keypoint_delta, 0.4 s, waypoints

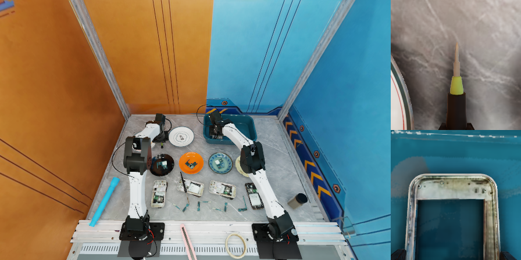R 156 853 714, 7 84 54, 100 -4 -7, 69. L -220 860 641, -7 95 32, 98 2 18, 13. Camera 874, 0 76 65, 100 0 0

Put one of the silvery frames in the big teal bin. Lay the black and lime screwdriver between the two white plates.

R500505503502497499488502500 L499504505497497506510498509
